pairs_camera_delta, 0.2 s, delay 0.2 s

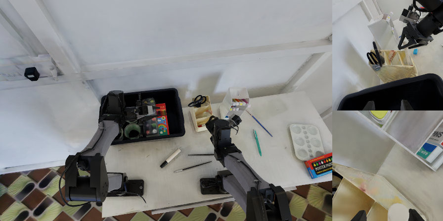R 245 52 892, 11 -49 87, 61 72 33, 46. L -38 6 783, 96 -7 26, 10 99 -11, 29. Camera 900, -2 -49 -87

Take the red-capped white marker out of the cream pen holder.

R: position x=+0 y=+2 z=+1 rotation rx=-0.1 ry=+0.1 rz=+0.0 grip=-46 | L: position x=+0 y=+0 z=+0 rotation rx=-0.1 ry=+0.0 rz=+0.0
